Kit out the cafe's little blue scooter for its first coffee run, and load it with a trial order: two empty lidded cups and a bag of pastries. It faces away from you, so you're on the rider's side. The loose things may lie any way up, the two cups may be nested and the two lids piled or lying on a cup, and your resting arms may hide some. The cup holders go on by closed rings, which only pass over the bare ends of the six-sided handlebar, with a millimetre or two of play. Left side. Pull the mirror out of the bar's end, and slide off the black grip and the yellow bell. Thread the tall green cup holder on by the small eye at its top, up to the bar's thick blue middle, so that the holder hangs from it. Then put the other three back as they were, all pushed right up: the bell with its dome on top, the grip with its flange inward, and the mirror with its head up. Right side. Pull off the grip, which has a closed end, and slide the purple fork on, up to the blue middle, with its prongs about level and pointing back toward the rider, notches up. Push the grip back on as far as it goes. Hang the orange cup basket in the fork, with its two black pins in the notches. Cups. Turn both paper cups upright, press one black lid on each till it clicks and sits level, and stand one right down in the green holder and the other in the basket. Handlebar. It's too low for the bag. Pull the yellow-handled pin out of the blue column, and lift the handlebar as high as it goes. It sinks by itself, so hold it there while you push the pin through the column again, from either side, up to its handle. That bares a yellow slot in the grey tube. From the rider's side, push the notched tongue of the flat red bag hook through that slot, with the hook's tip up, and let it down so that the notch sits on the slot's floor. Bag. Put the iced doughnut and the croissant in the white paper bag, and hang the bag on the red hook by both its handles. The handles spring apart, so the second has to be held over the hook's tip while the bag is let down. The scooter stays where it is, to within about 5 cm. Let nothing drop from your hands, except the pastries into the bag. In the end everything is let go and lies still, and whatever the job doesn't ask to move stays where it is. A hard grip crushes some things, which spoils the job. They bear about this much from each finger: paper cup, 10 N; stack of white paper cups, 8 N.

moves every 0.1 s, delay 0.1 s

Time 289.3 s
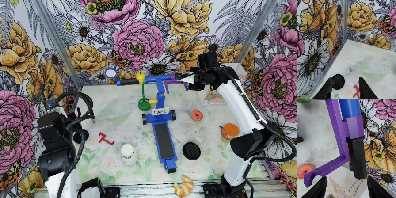C551 R558642396480568570514431571066 L416638335462539584591499542044

R498462486513522524500 L510504497496508501500
R498464486513523525500 L507501499498505500500
R497469488513524526500 L504499499499503501500
R496473488512525527500 L502497499
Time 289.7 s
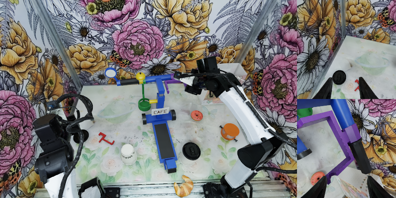C551 R553641388479564574537436567066 L419640335468543584593500536044

R495477489512525528500 L501497499
R495478490512526529500 L501497500
R495481490512526529496
R494482490512526530500
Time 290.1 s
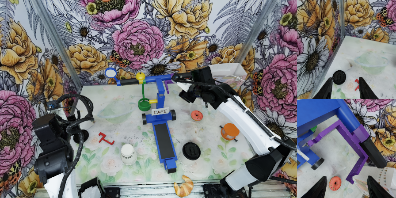C551 R547645380480562576560446559065 L419639334468542585594501535044

R493484491513526530500
R493485492513526531500
R493486493513526531500
R493486494513526532500
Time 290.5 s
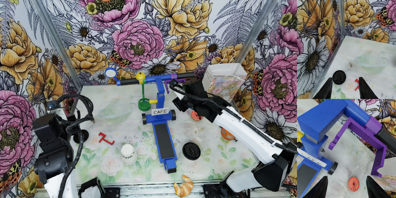C551 R541653373481559579579461548063 L419639334468542585594501535044

R493486495514526533500
R492486496515526533500
R493484497515526534500
R493482498516526534500
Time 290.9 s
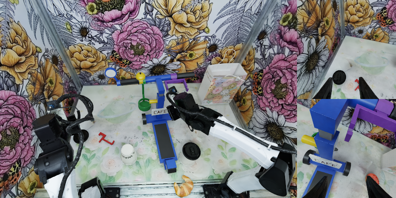C551 R535661367483554582592478533063 L419639334468542585594501535044

R494480500516526535500
R494479500517525535500
R494478502517524536495
R493480502517524536495
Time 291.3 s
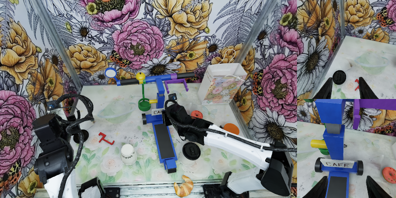C551 R529664363485546587599500517061 L419639334468542585594501535044

R493480503516523535500
R492482504515523535500
R494483505515522535500
R495482505515522535500
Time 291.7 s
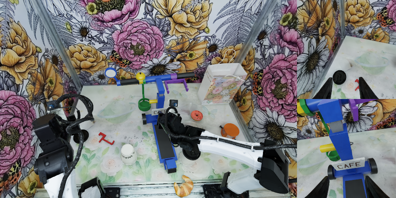C551 R523666361487537592597524504058 L419639334468542585594501535044

R495481505515522535500
R495480504515521535500
R496480504515521535500
R497480505515520535500
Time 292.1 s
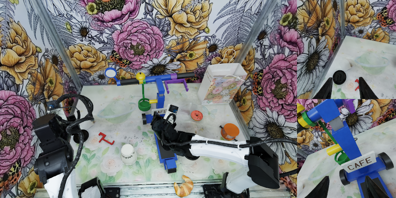C551 R518667359491528596588548495058 L419639334468543585594501535044

R498480506515520535500
R498480506515519535500
R498479505515519535500
R498477505515519536500
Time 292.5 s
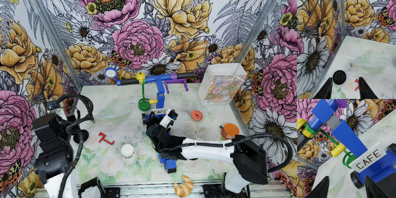C551 R513669359496519598573568490058 L419639334468543585594501535044

R502475505512516529500
R502473506512515529500
R503473506512515527500
R501477506511514527500
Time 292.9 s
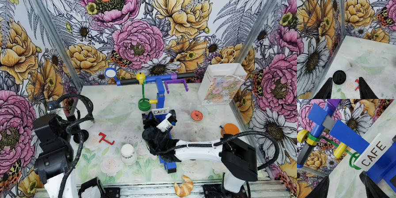C551 R511668360501513599556582489058 L419639334468543585594501535044

R501481505510514526500
R502481505510514526500
R502481505510514526500
R505482504509512521500
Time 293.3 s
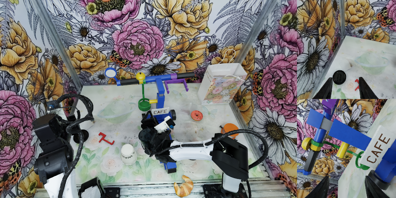C551 R508669360506509599541591490058 L419639334468543585594501535044

R507482504507510516500
R509481503506509513500
R509481503505508511500
R508483503505507509500
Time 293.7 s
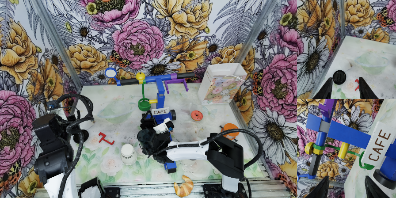C551 R508669360508507599534594491058 L419639334468543585594501535044

R508483503504507508500
R507486503504506507500
R506491503502504504500
R505496502501503502500
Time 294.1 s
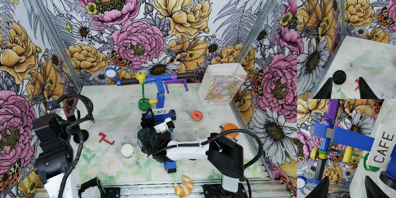C551 R509665360513504599527596493058 L419639334468543585594501535044

R502499502
hold
hold
R500502501
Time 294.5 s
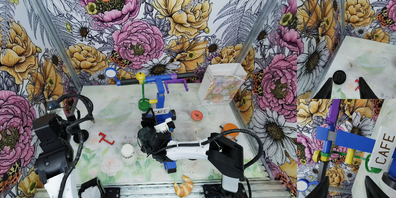C551 R510664360514504599526596493058 L419639334468543585594501535044

R500502501
R500502501
R500502500
R500502500
R499502500
R499502500
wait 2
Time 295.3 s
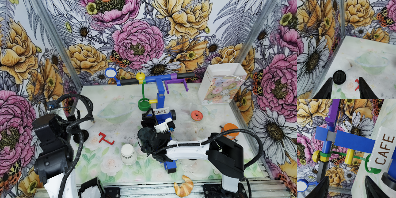C551 R510664361514504599526596492058 L419639334468543585594501535044

R495503501502502507500
R492505502505504514500
R489506504507507521500
R491504504509509525500
